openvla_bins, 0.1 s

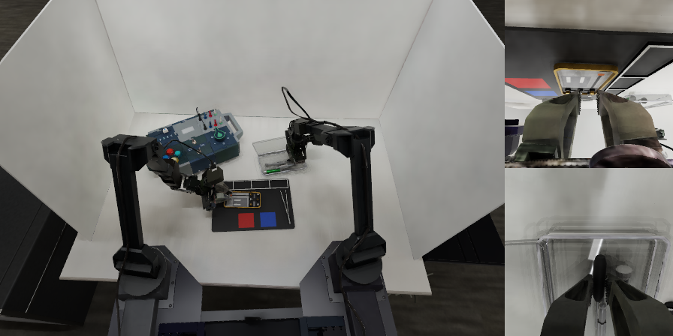R 163 -37 1149, 0 56 83, 19 82 -55, 10. L -85 101 1041, 76 27 59, -12 -84 54, 17. Camera 961, 0 -55 -84

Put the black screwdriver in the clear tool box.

128 127 127 128 128 128 0 128 128 128 128 128 128 60
